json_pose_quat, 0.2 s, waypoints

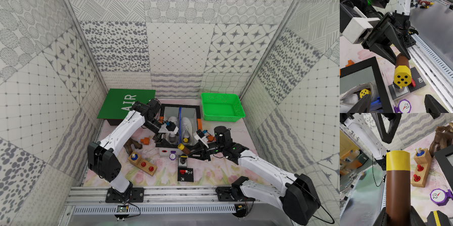R 147 -40 216, -16 96 -22, 84 1 -55, 26. L 195 46 276, -35 -78 -52, -89 46 -8, 67. Camera -132 80 886, 63 -2 -77, -1 -100 2
{"right": {"position": [0.147, -0.040, 0.216], "rotation": [0.573, -0.658, -0.422, -0.245], "gripper": 0.026}, "left": {"position": [0.195, 0.046, 0.276], "rotation": [0.400, 0.437, -0.754, 0.285], "gripper": 0.067}}

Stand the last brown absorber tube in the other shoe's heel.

{"right": {"position": [0.151, -0.037, 0.222], "rotation": [0.586, -0.612, -0.456, -0.272], "gripper": 0.000}, "left": {"position": [0.195, 0.046, 0.274], "rotation": [0.401, 0.438, -0.753, 0.283], "gripper": 0.068}}
